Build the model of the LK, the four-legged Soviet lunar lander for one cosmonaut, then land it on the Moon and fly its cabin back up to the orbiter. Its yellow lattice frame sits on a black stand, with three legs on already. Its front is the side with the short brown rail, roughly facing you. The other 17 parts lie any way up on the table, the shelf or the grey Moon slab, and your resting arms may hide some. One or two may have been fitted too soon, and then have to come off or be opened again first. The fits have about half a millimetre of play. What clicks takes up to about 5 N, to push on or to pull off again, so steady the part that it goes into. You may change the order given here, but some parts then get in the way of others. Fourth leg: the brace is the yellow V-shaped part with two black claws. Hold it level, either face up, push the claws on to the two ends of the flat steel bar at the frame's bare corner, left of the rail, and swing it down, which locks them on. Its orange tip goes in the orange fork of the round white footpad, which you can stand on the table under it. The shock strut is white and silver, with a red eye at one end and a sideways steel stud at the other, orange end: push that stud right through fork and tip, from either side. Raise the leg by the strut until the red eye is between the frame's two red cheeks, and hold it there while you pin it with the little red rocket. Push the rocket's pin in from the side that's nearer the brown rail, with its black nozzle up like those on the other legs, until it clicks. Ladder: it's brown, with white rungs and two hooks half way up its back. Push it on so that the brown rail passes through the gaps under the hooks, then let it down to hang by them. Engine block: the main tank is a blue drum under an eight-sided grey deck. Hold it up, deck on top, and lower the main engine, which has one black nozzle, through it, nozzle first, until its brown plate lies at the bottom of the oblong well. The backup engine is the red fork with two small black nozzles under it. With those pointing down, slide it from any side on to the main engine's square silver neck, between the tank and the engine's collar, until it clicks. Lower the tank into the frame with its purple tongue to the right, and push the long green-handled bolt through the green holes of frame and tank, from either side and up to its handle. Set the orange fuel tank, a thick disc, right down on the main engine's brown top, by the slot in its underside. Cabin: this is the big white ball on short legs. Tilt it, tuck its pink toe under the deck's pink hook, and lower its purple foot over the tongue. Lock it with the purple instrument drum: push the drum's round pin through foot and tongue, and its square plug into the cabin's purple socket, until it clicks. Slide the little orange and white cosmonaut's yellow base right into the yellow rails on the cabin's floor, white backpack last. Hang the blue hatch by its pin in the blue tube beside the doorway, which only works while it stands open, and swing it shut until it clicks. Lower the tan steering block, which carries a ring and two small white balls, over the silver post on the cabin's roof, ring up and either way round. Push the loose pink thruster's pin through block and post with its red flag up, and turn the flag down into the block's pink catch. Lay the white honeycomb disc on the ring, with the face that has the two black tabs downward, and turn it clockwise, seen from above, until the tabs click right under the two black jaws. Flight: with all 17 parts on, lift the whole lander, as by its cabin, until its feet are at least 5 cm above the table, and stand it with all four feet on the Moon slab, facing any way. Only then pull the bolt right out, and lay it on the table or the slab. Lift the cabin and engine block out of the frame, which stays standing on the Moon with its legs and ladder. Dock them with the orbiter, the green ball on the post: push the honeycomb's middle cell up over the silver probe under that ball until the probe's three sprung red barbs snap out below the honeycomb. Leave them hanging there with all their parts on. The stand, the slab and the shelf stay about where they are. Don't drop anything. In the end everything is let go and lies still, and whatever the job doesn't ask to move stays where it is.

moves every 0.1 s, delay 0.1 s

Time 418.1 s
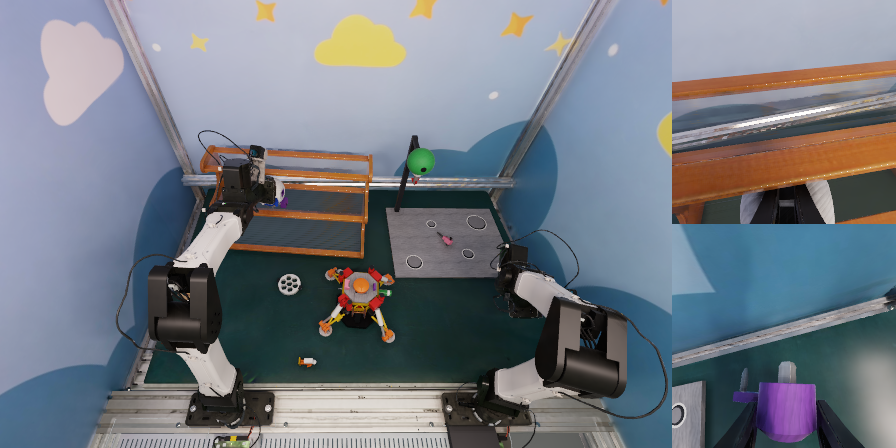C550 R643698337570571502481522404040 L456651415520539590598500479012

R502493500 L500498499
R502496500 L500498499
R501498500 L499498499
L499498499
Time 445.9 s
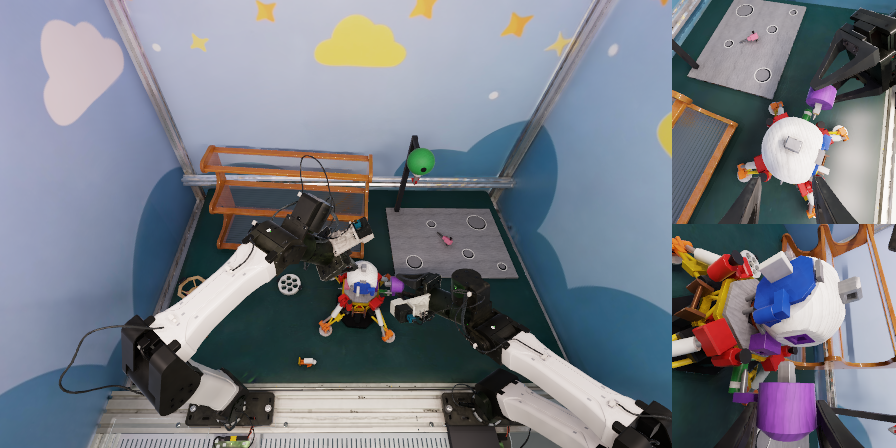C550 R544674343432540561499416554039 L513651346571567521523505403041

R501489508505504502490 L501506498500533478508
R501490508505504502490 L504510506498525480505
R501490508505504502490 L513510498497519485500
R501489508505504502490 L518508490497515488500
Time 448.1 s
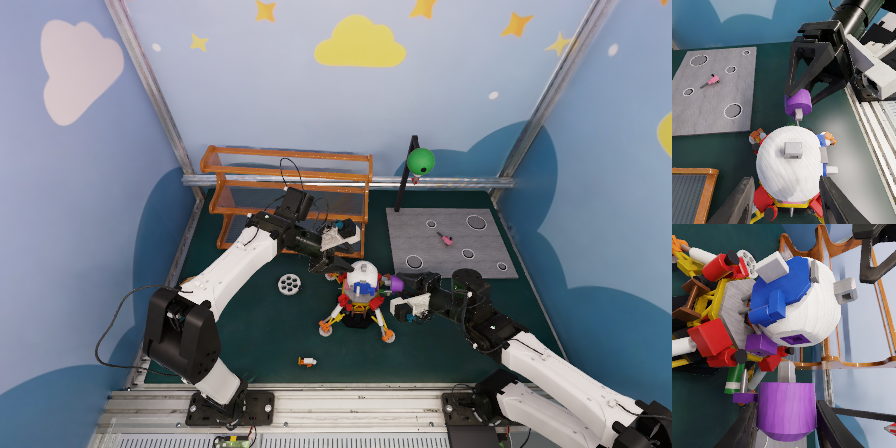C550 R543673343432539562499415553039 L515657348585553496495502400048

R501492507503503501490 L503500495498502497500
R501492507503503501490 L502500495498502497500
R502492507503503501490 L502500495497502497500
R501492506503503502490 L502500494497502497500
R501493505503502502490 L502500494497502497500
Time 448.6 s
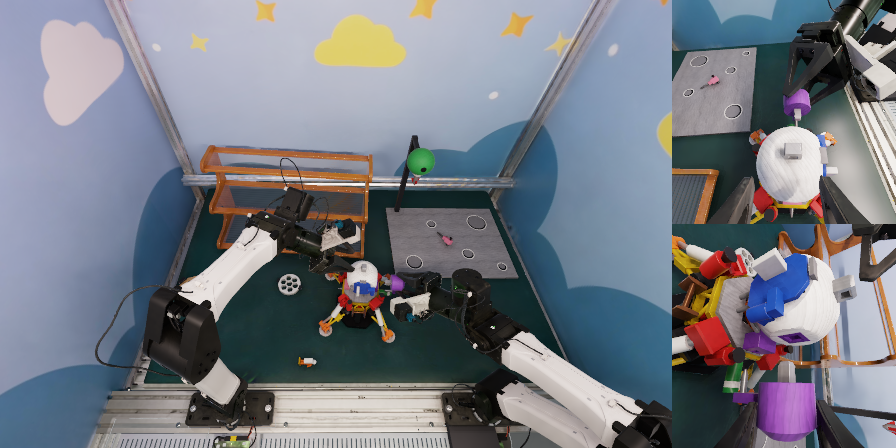C550 R544672344433539563500415552039 L515657348585552496494502400048

R500494504502502501490 L502500494497502497500
R500495503 L502500494497502497500
R500496503 L502500494497502497500
R500496503 L502499495498502497500
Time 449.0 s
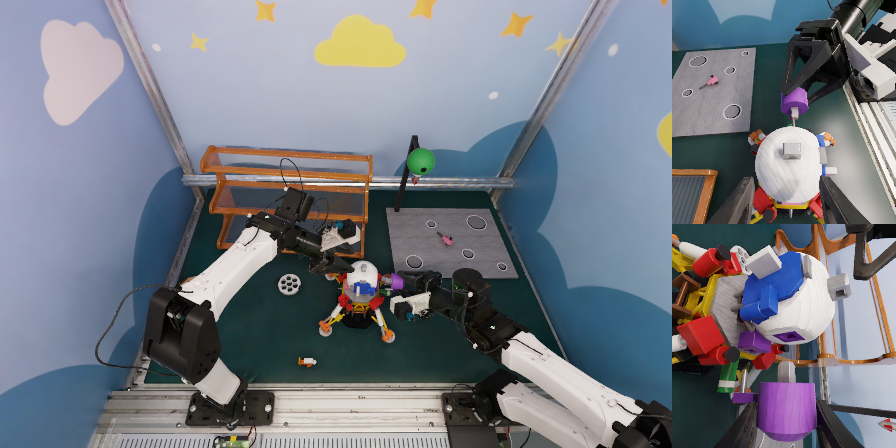C550 R544672344433538564501414551039 L515657348585552495494501400048

R500496502 L502498497499501498500
R499495502 L501498498
R499496502 L501498499
R499496502 L501498499
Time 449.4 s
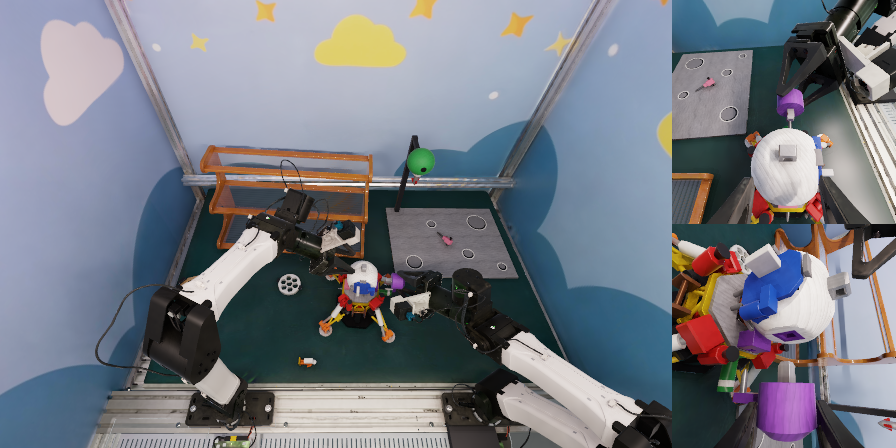C550 R544672344434538564501414551039 L515657347586551494493501400048

R499496502 L501498499
R499496502 L501498499
R499496502 L500498499
R499496502 L500498499
R499495502 L500498499
R499495501 L500498499
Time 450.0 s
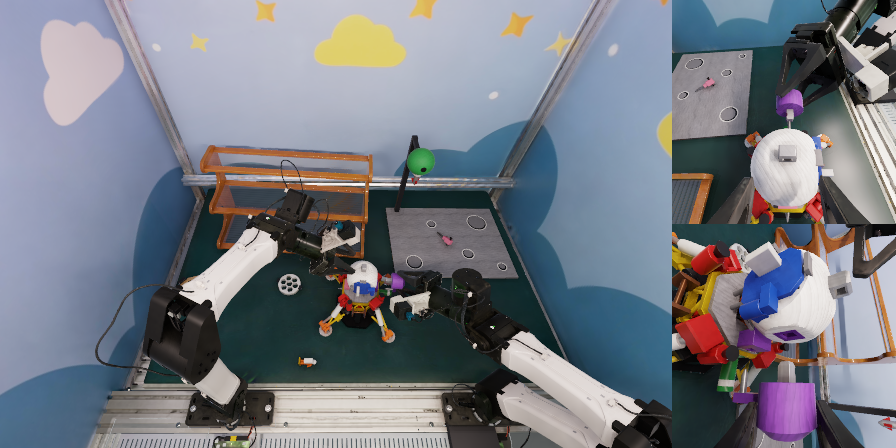C550 R544672344434538565501414551039 L515657347586551494493501400048

R499495501 L500498499
R500497501 L500498499
R500497501
R500497501
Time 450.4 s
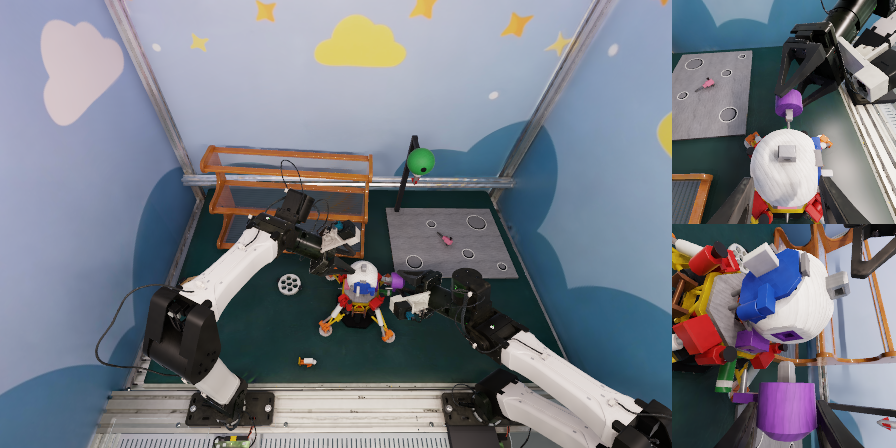C550 R544672344434538565501414551039 L515657347586550494493500400048

R500497501
R500497501
R500497500
R500497500
hold
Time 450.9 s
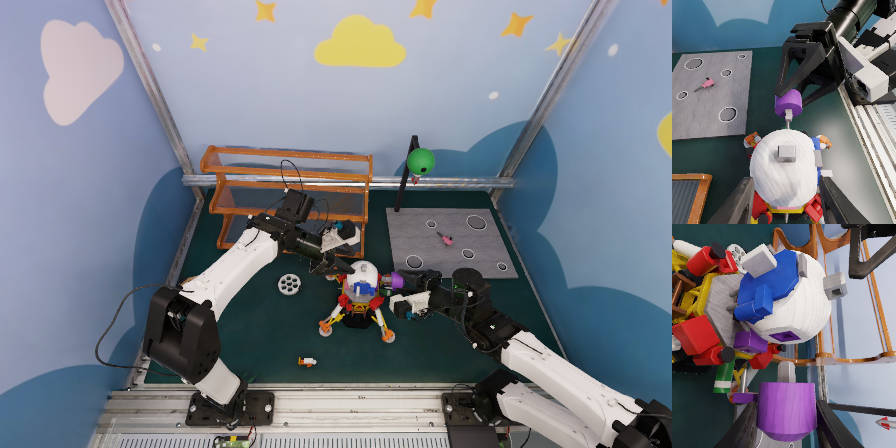C550 R544671345434537565501414551039 L515657347586550494493500400048

hold
L506501501
L512503502501500499500
L511503502
L511506503
L510508505
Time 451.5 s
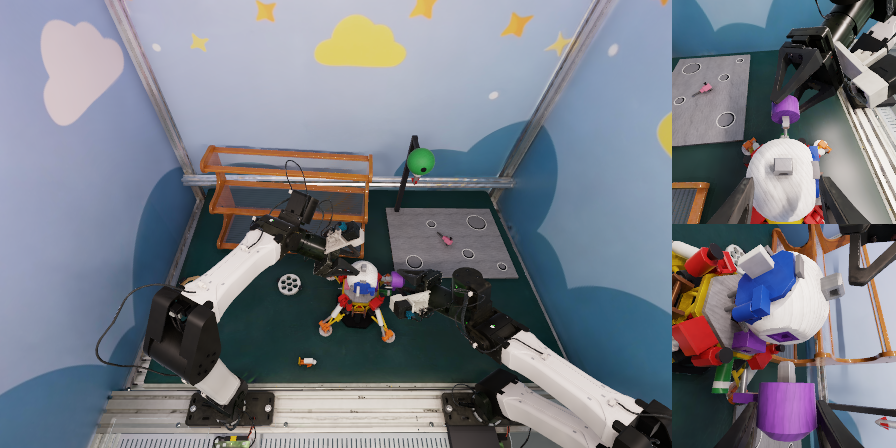C550 R544671345434537565502414551039 L518657346587549493492501400048

L510509505
L507509505
L506511506
L506513506500498503500
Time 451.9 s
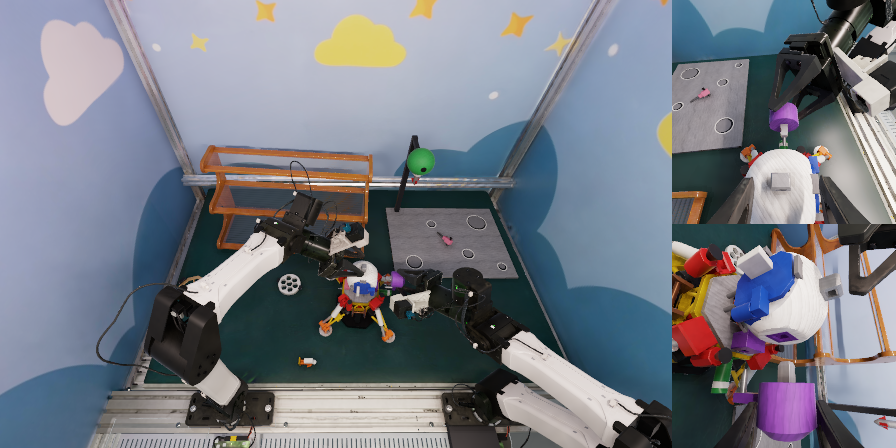C550 R544671345434537565502414550039 L521657345588548492491501400048

L507514505499499503500
L507514505499499503500
L505515506499498503500
L503514507500498503500
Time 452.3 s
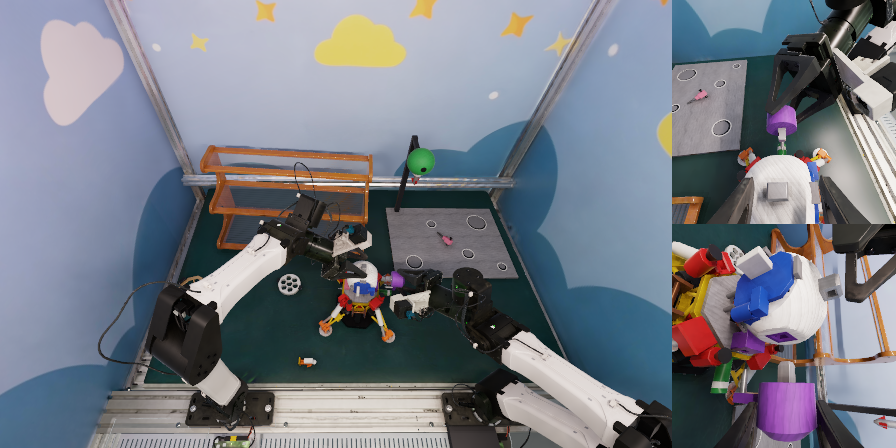C550 R544671345434537565502414550039 L523658344588547491490500401048

L502512507500498503500
L501510508500498503500
L501511507500498503500
L501511507500498503500
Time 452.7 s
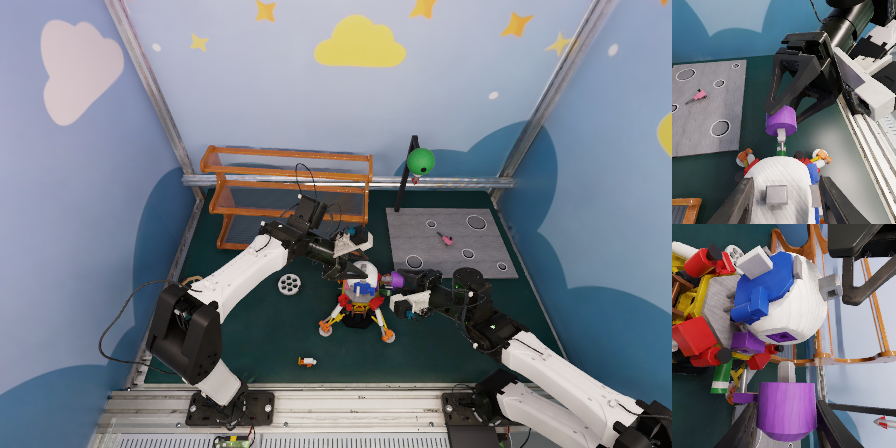C550 R544671345434537565502414551039 L523658345588547491490501401048

L501511507500498503500
L501511507500498503500
L501511507500498503500
L501510506500498503500
L500508505500498503500
L500508505
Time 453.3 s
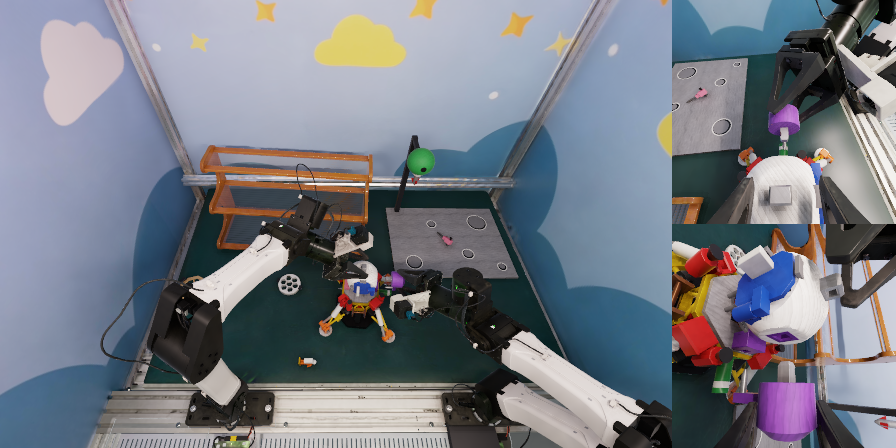C550 R544671345434537565502414551039 L523659345587548492491501400048

L500508504
L500507504
L500507504
L500507504
L500507504
L500507504
L500506503
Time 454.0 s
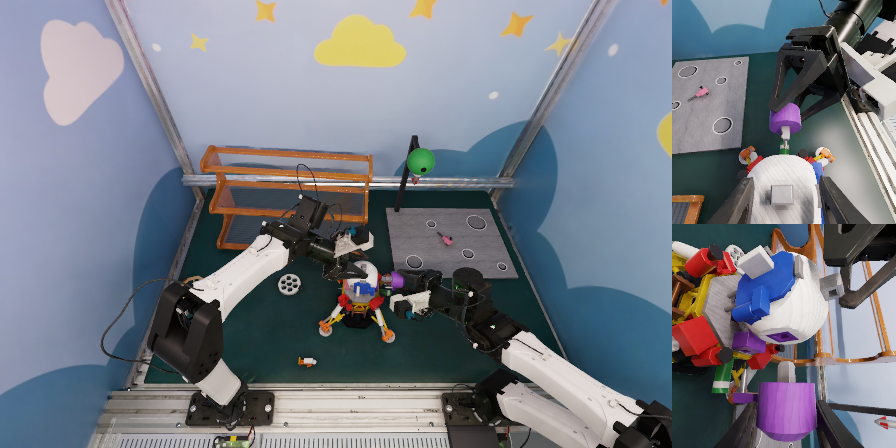C550 R544671345434537565502414551039 L523660346587549493491501400048

L500504502
L500502501
hold
hold
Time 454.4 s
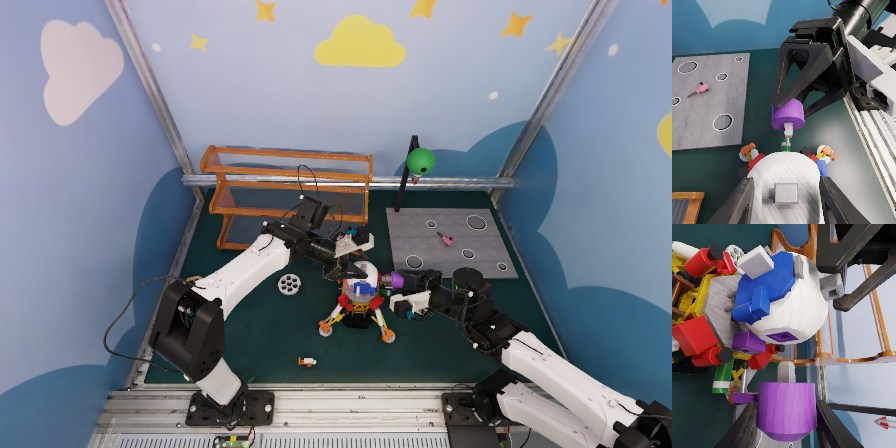C550 R544671345434537565502414551039 L523661346586550493492500400048

L501500500500500500495
L501501500500500500495
L500500500500500500492
L500500501500500500492
L500501501500500500492
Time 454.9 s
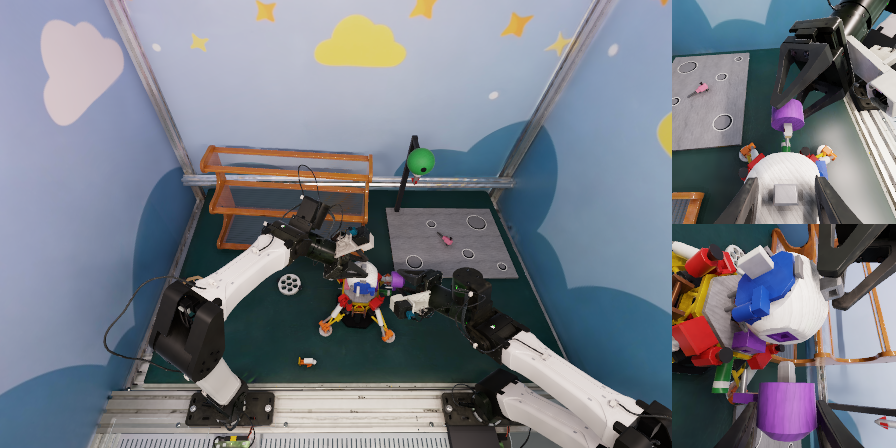C550 R544671345434537565502414551039 L523661346586550493492500400038

L500500501500500500492
L500500501500500500492
L500500501500500500492
L500500500500500500492
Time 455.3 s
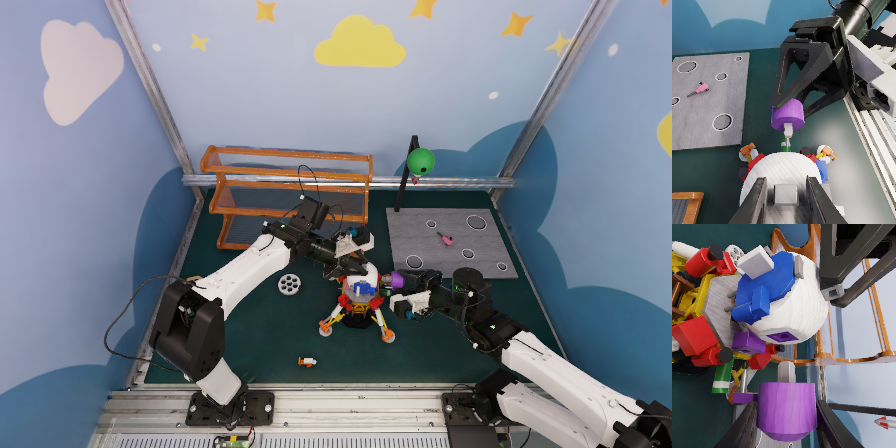C550 R544671345434537565502414551039 L523661346586550493492500400027

L500500501500500500492
L500499500500500500492
L500499500500500500492
L500499500500500499492
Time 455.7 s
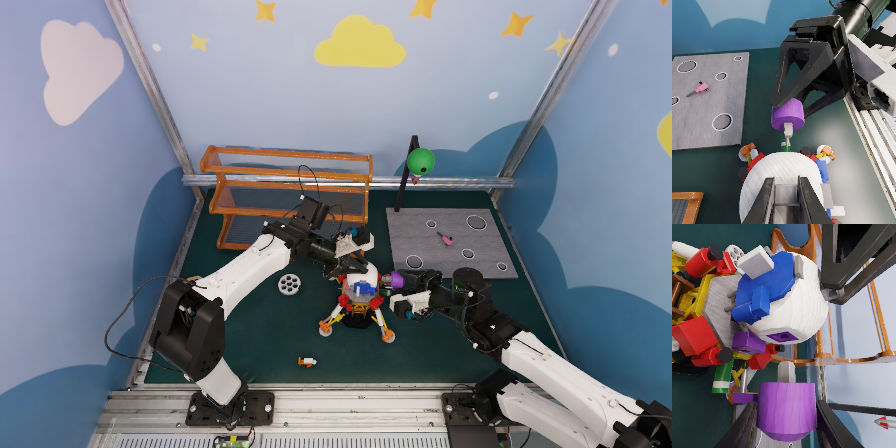C550 R544671345434537565502414551039 L523661346586550493492500400016

L500499500500500499493
L500499500500500499495
L500499500500500500495
L500499500500500500506
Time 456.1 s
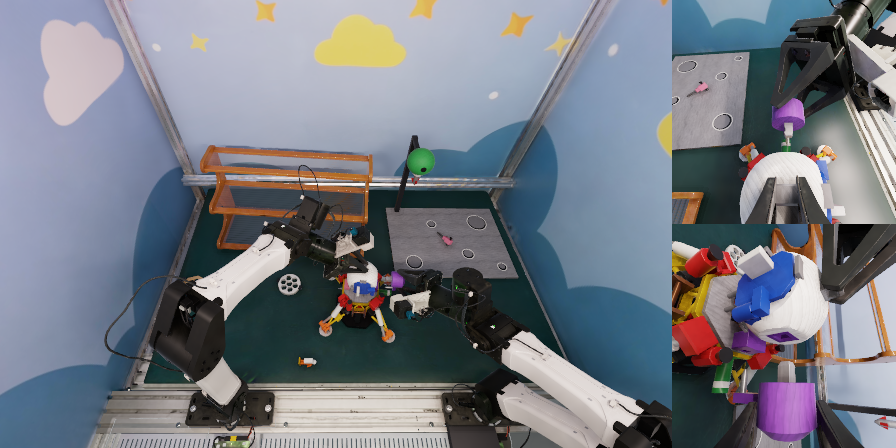C550 R544671345434537565502414551039 L523661346586550493492500400016

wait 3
R497500502501500502490
R494500504501501503490
R493500504501501503490
R492504503
R494507503
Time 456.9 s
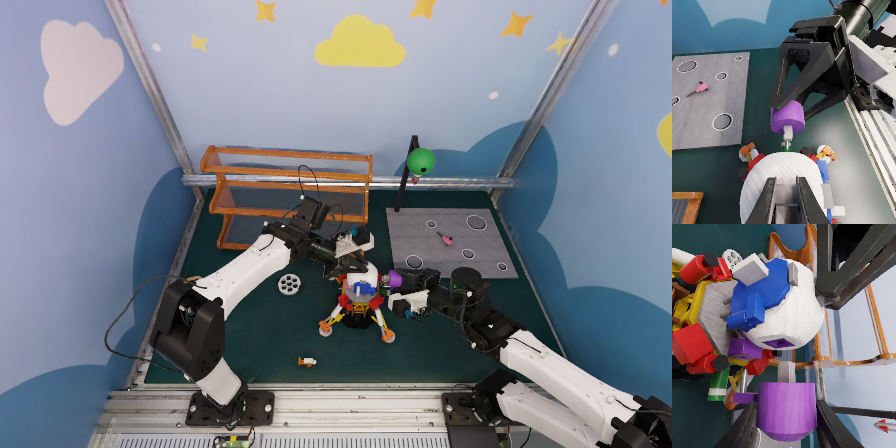C550 R542670345432535565503414550039 L523661346586550493492500400016

R494509503499501501490
R497510503
R499510502
R500509501
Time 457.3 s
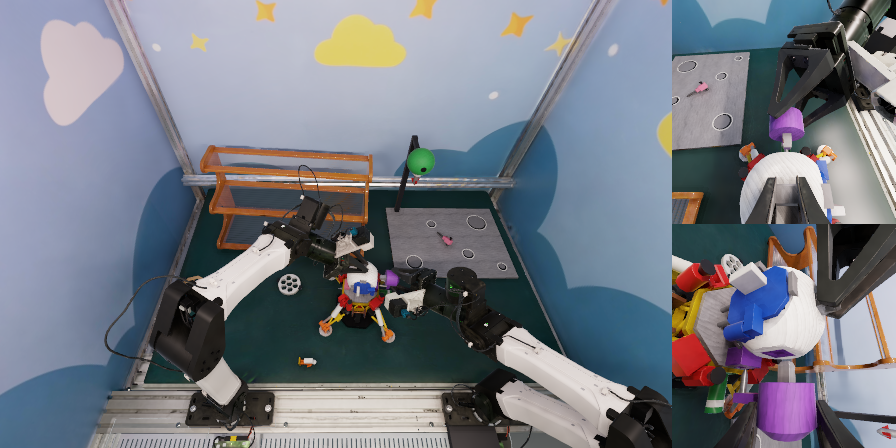C550 R540670346432534564504414550039 L523661346586550493492500400016

R500508501
R501510501
R501510501
R501510500
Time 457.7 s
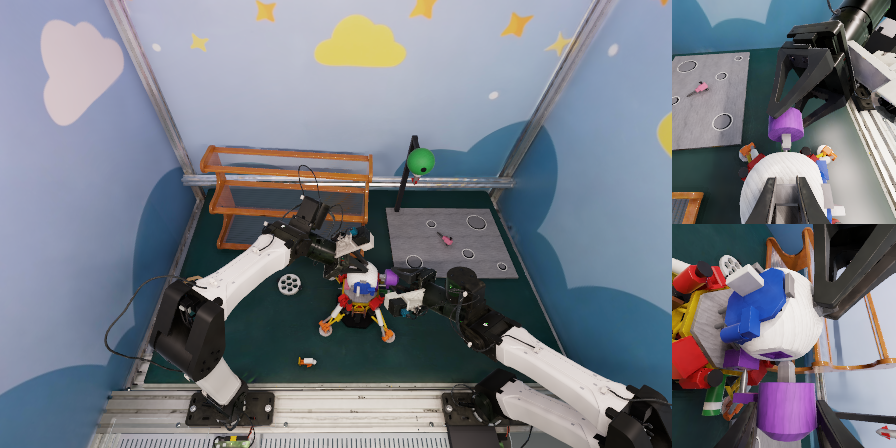C550 R540670346432534565504414550039 L523661346586550493492500400016

R501510500
R501510500
R502510500
R502510500
R502510500
R502510501
R502510500
R501509500
R501508500
R501508500
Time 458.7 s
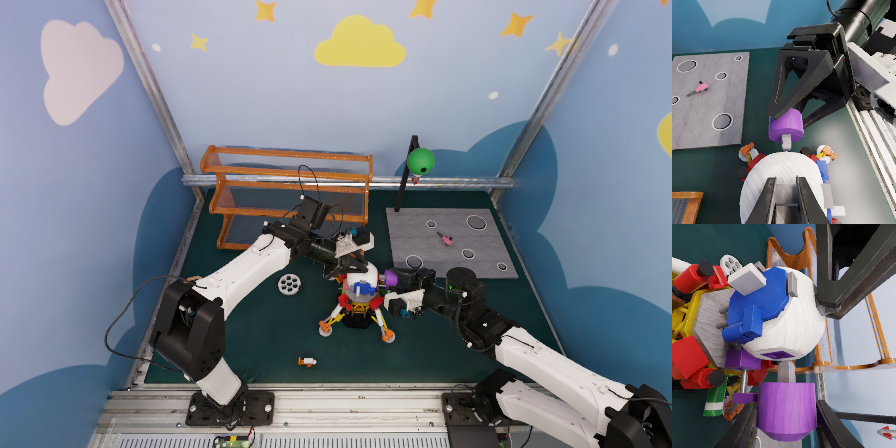C550 R540671346432534565505414550039 L523661346586550493492500400016

R501508500
R501508500
R501508500
R501508500
R501507500
R501504500
hold
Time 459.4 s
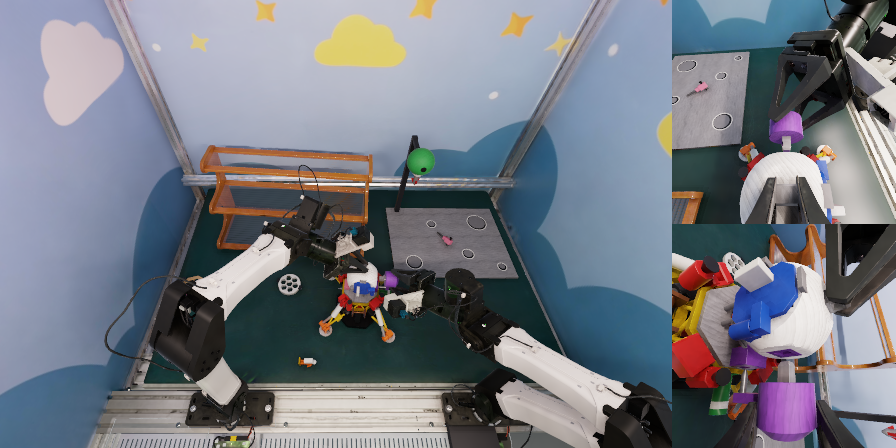C550 R540672346432535565504414551039 L523661346586550493492500400016

hold
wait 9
R498499501
R496499501501501500490
R494499502
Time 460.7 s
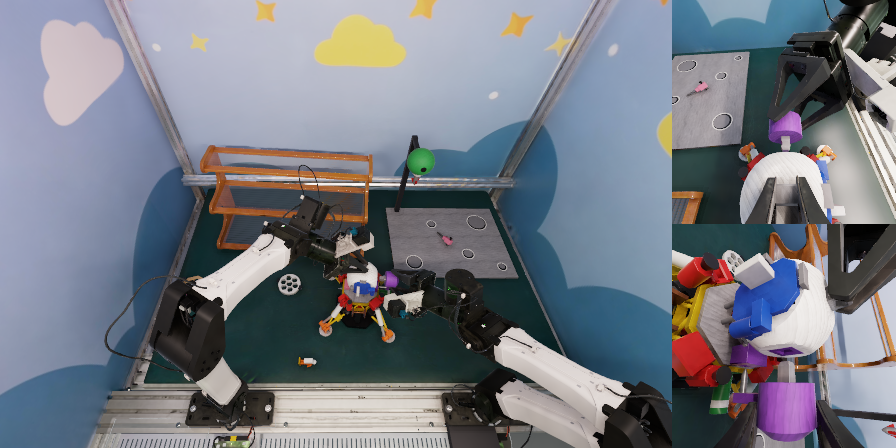C550 R540673346433535565504414551039 L523661346586550493492500400016

R493499502
R493499502
R493499502
R495499501
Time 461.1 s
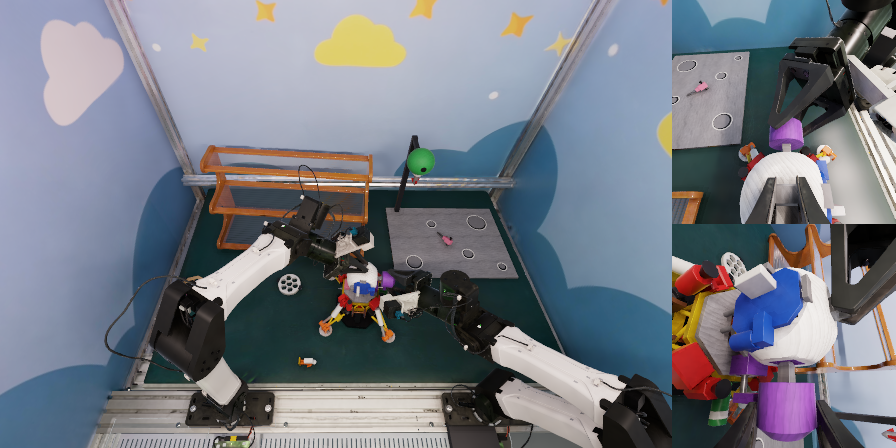C550 R538673346433534566505413550039 L523661346586550493492500400016

R497500501
R498500501
hold
hold
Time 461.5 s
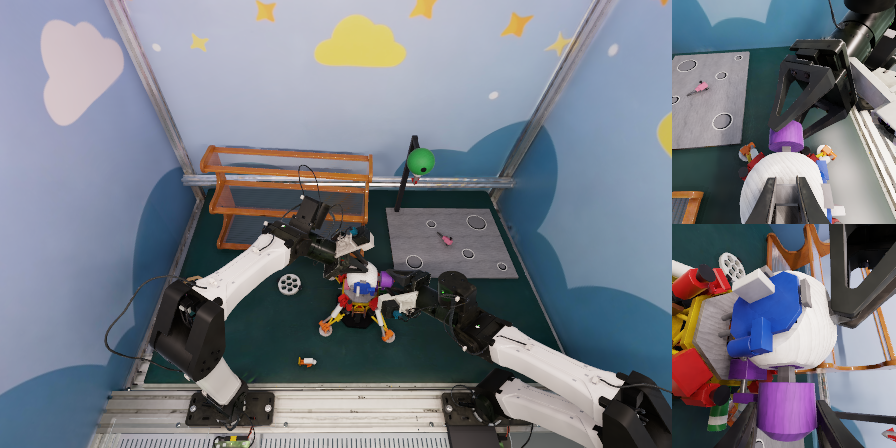C550 R537673346433534566506414550039 L523661346586551493492500400016

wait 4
R496498500499498500490
R494496500500498501490
R492495499500497502490 L501499499500501499500
R492494498501498502490 L501498499500502498500
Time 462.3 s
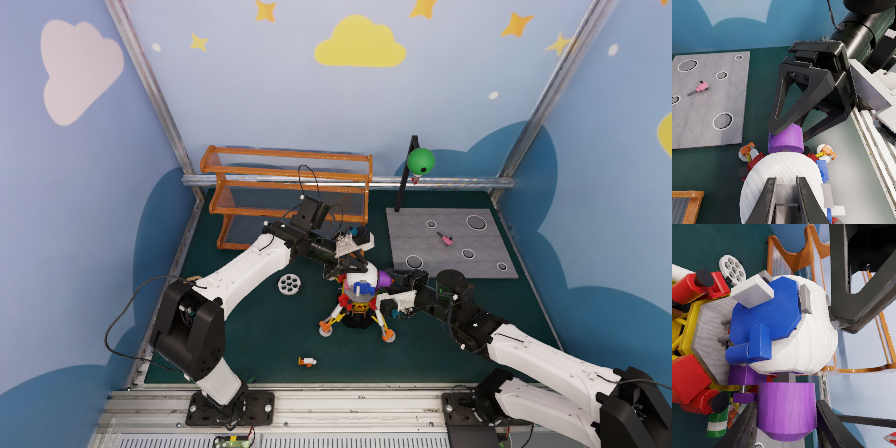C550 R536673346433534565505414550039 L523661346586551493492500400016

R492494498500497502490 L502497499
R491493497500497502490 L502497498500502498500
R492493497500497503490 L503497498500502498500
R494493497501498503490 L502497498500502498500
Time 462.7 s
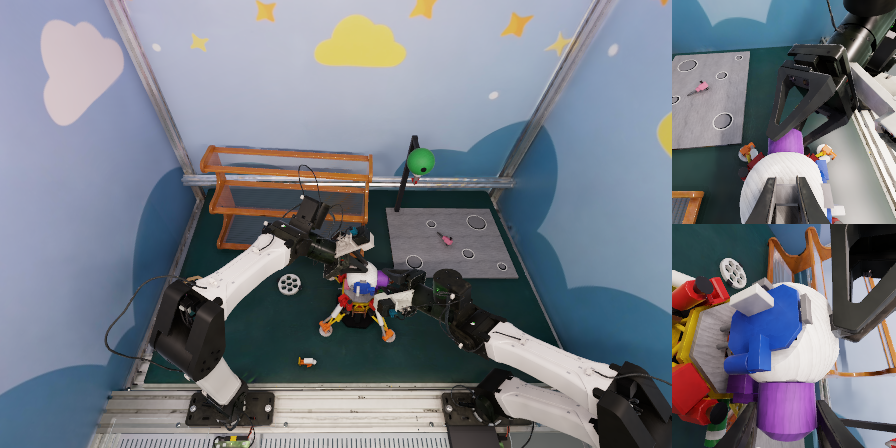C550 R535673346432535565505414551039 L523661346586551493492500400016

R495493497501497503490 L502497498500502498500
R495493497501497503490 L502497498500502498500
R495493497501497503490 L502497498500502498500
R495493497501497503490 L502497498500502498500
R495493497501497503490 L502497498
R495493497501497503490 L502497498
R495493497501497503490 L502497498
R495493497501497503490 L502497498
R495494497501497503490 L502497498
R495494497501497503490 L502497498
R495494497501497503490 L502497498
R495494497501497503490 L502497499
R495494497501497503490 L502497499
R497496498500498502490 L501498499
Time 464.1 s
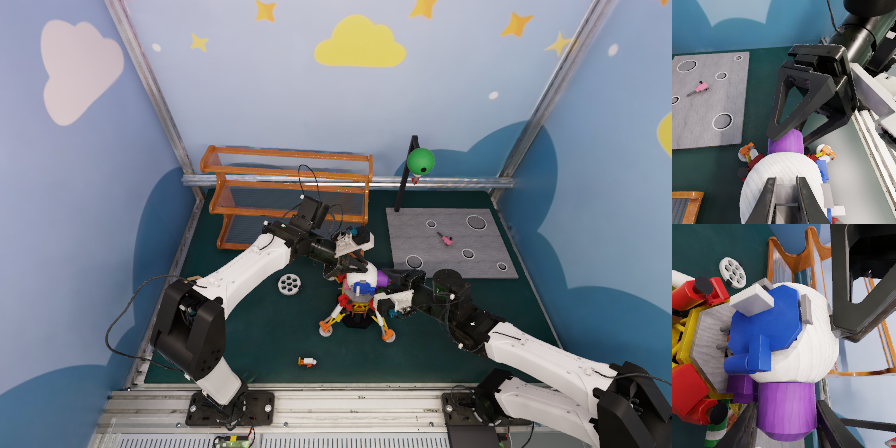C550 R535673346433535565505414551039 L523661346586550493492500400016

R499498499500499501490 L500499499500500499500
R500498500 L500500500
R501499500500500500490
R500499500500500500519
R500500500500500500519
R501500501499500500515
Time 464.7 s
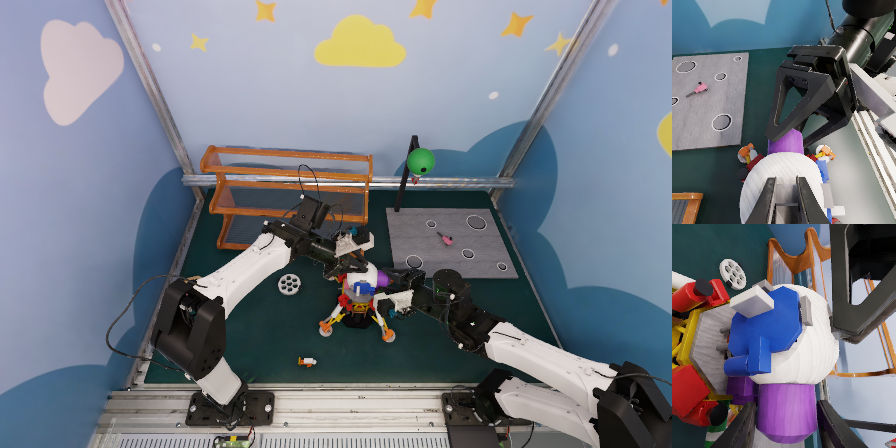C550 R534672346431534564505414550057 L523661346586550492491499400016

R504501503
R506502504499503499500
R507502504499504499500
R507502505499504498500
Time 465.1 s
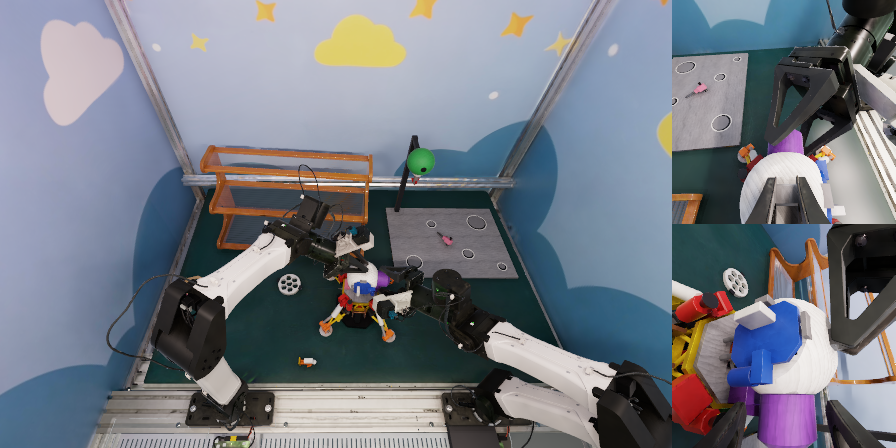C550 R533672345429533562504414551057 L523661346586550492491500400016

R507502505499504498500
R507503505499504498500
R508503505499505498500
R508504505499505498500
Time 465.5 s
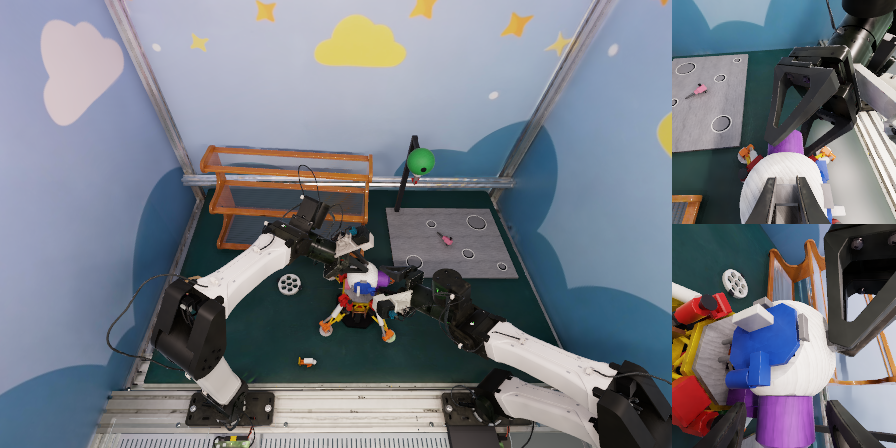C550 R533672345429533562504414551057 L523661346587549492491500400016

R508504505499505498500
R508504505499505498500
R508504505499505498500
R508504505499505498500
R508504505499504498500
R507503504499504498500
R505503502
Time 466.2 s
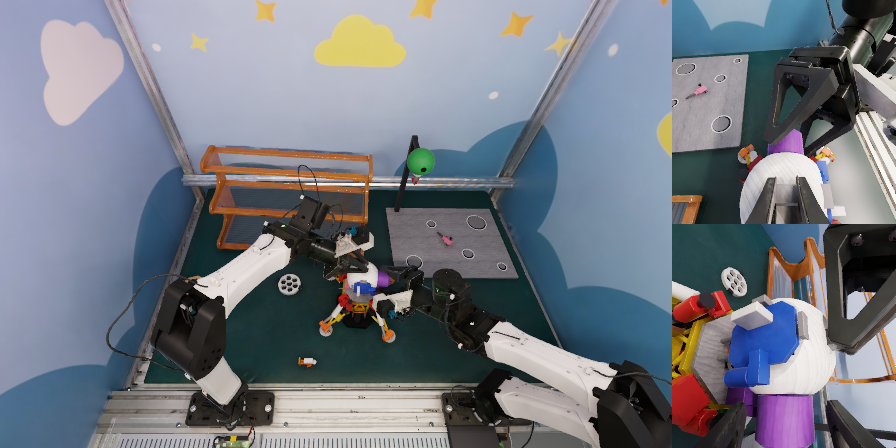C550 R533672345430533563505414551057 L523661346587549492491500400016

R504503502
R504502501
R503502501
R503502501
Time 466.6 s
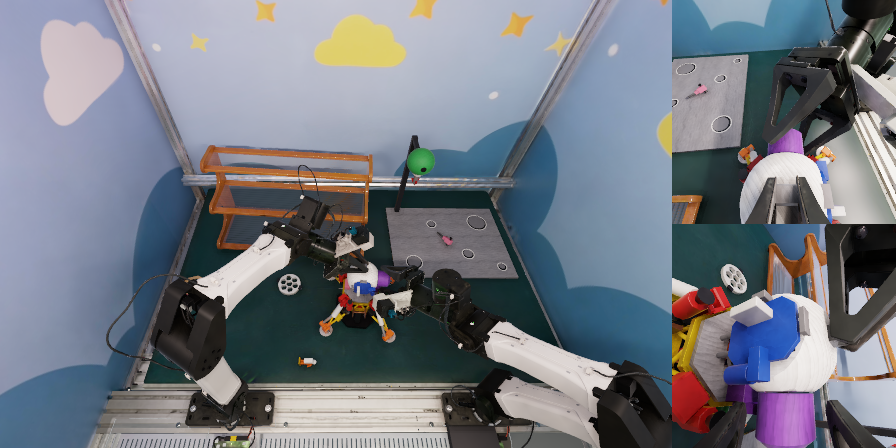C550 R533672346431534564505414551057 L523661346587549492491500400016

R503502501
R503502501
R503502501
R503501500
R502501500
hold
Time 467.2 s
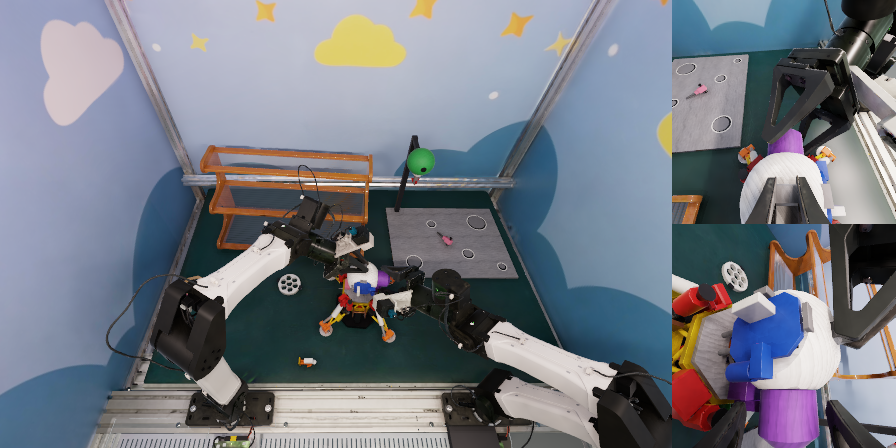C550 R534673346432535564504414552057 L523661346587549492491500400016

hold
hold
hold
hold
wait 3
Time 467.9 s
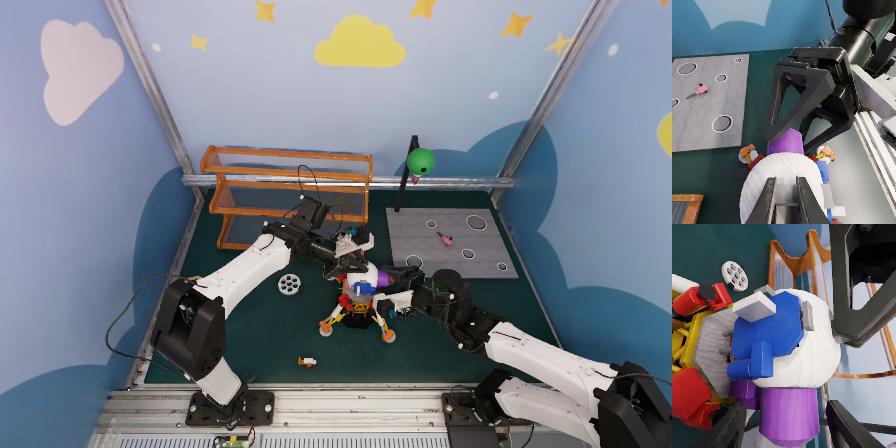C550 R534673346432535564505414551057 L523661346587549493491500400016

R503503497499500499500
R507506494497500498500
R513509490494502497500
R519514489491504496500
R522514487486509497500
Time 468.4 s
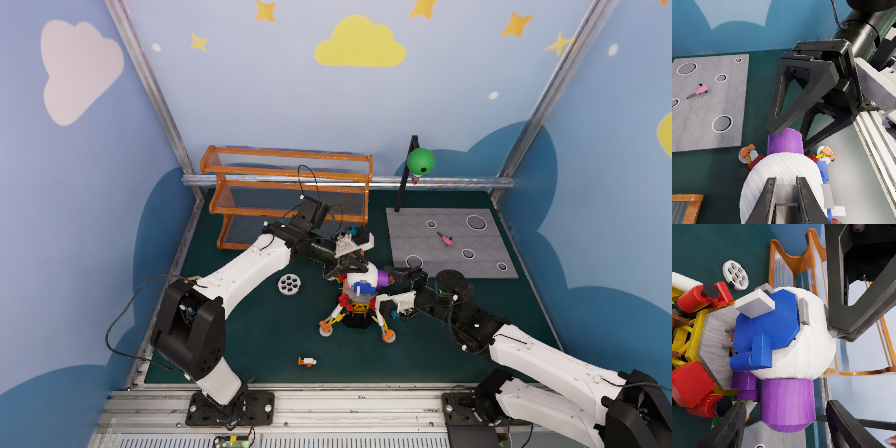C550 R536671344433536565505415553057 L523661346587549493491500400016

R525514487482514498500
R522507487476520501500
R519497488472525504500
R510480494472532511500
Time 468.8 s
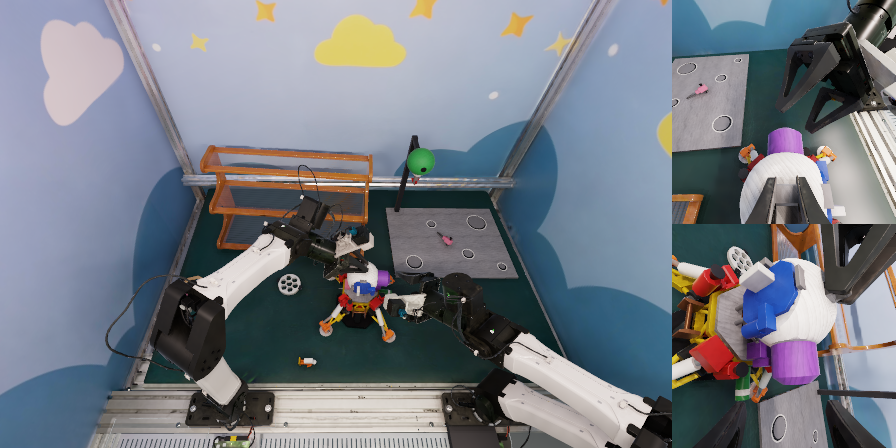C550 R542670341442546567516426565057 L523661346587549493491500400016

R507469501473538516500
R501472502477543523500
R498477501481546527500
R494497492486546528500
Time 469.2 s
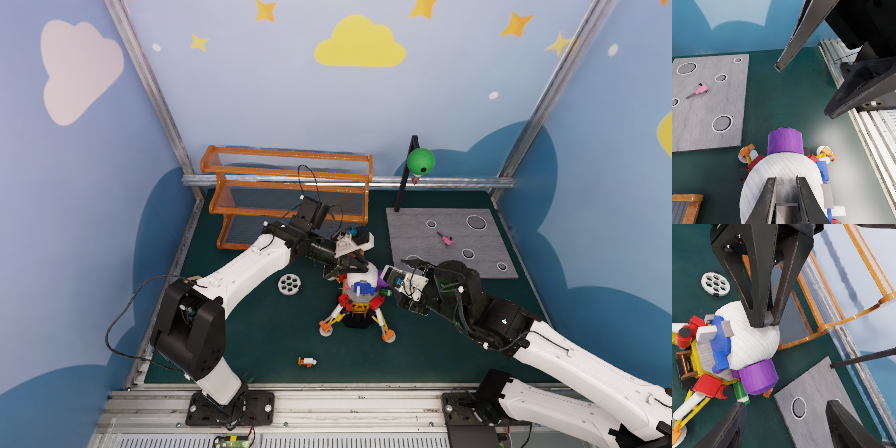C550 R538656340455550574552447567057 L523661346587549493491500400016

R492504488491546529500
R491512485497544527500
R491515485501542525500
R493515486504539522488
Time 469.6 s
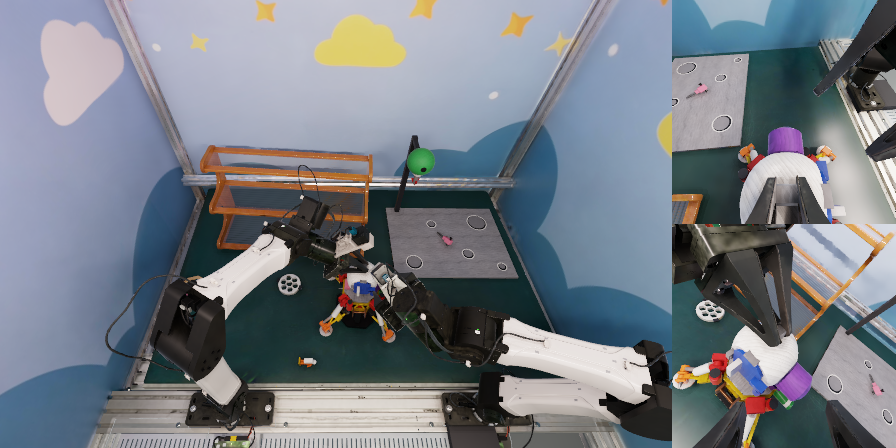C550 R531660332472549582582468547057 L523661346587549493491500400016

R493512487506537520488
R495508490507534519483
R497506491508531517490
R496505492508527515483
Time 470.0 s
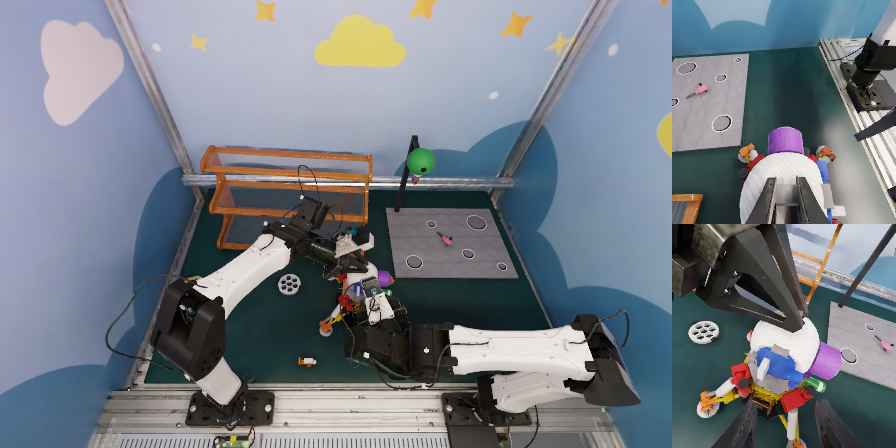C550 R524665327490544589597484518037 L523661346587549493491500400016

R493505493508524513488
R486508498508519509486
R481511503507515506492
R494510509506510500500
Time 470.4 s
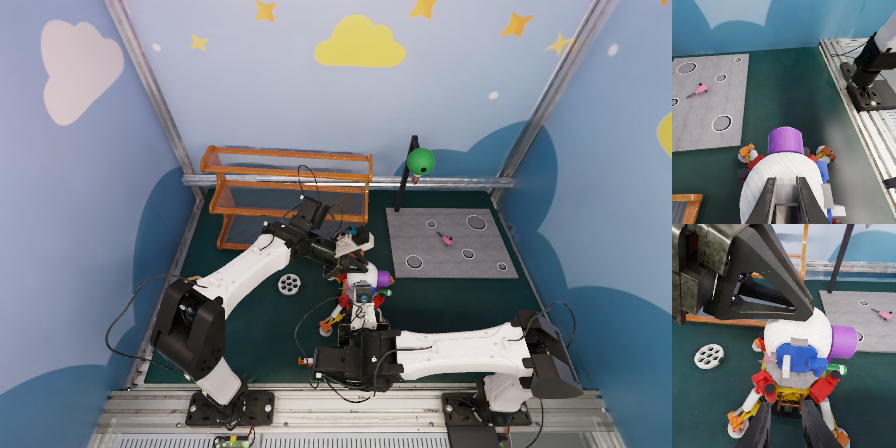C550 R516668326503541591600500497018 L523661346587549493491500400016

R506507512505507497500
R513502509505504494500
R513501508505502493500
R511502504504501492500
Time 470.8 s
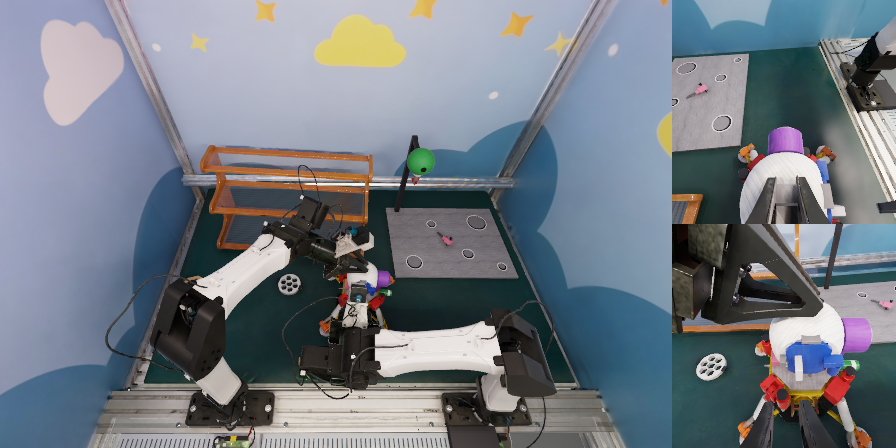C550 R515669328506540591600504491018 L523661346587549493491500400016

R510502503504500492500
R509501503504500492500
R509501503504500492500
R509501503504500492500
R509501503504500492500
R509501503504500492500
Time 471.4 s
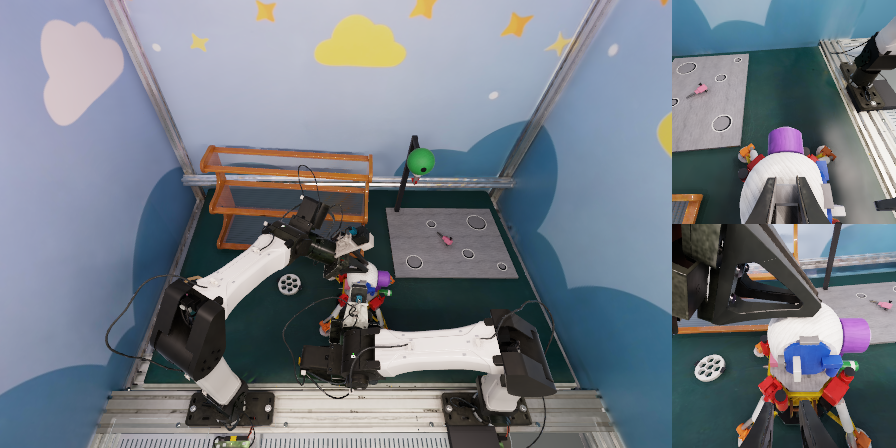C550 R515669328507539592600503491018 L523661346587549493491500400016

R508501502503500493500
R506500501502500494500
R503500501501500495500
R502500500500500496500
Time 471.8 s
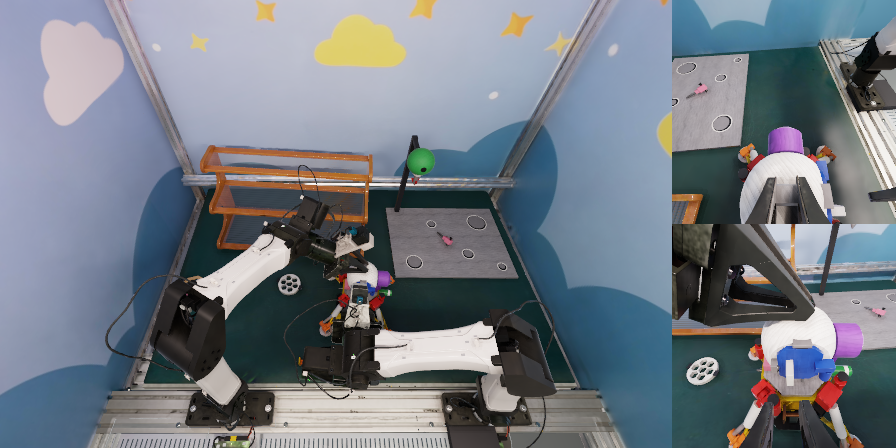C550 R517669329508537593600500491018 L523661346587549493492500400016

R502501500500500497500
hold
hold
hold
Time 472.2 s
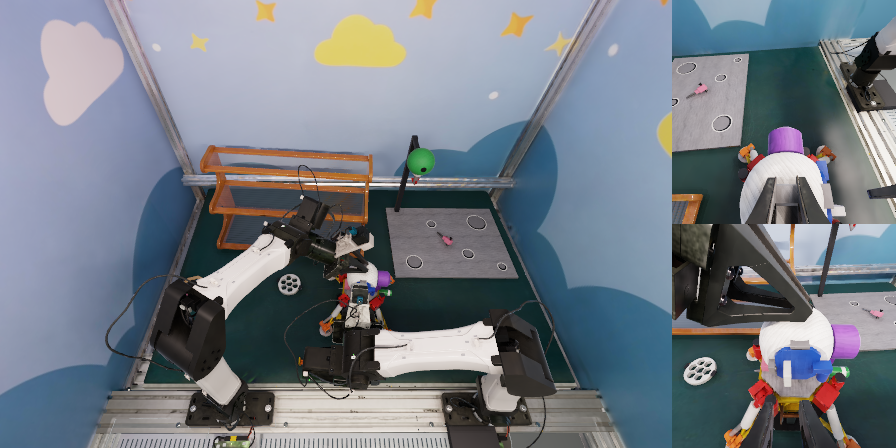C550 R517669329509536593600499491018 L523661346587549493492500400016

R499504506
R498506511
R498508515
R497508514
R496505511
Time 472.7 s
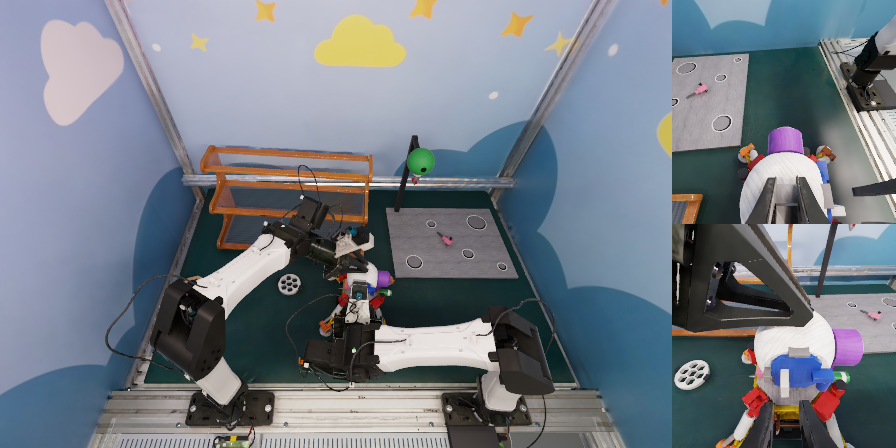C550 R518671333511536593599496490018 L523661346587549493492500400016

R496502508
R498501507
R499500507
R500498508500500503500
